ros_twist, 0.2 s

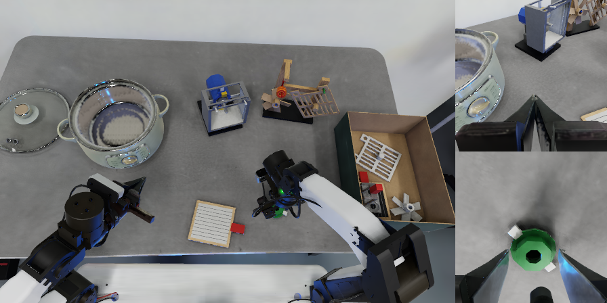R 228 -194 28, -3 -1 -100, 40 -91 0, 50. L 251 156 175, 78 -43 -45, -49 -87 0, 0. Camera 15 -4 852, 42 -6 -90, -1 -100 6

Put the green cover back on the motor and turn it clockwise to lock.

right_twist: {linear: {x: -0.002, y: 0.000, z: -0.007}, angular: {x: 0.00, y: 0.00, z: 0.00}}
right_gripper: {position: 0.050}
left_twist: {linear: {x: 0.000, y: 0.000, z: 0.000}, angular: {x: 0.00, y: 0.00, z: 0.00}}
left_gripper: {position: 0.000}
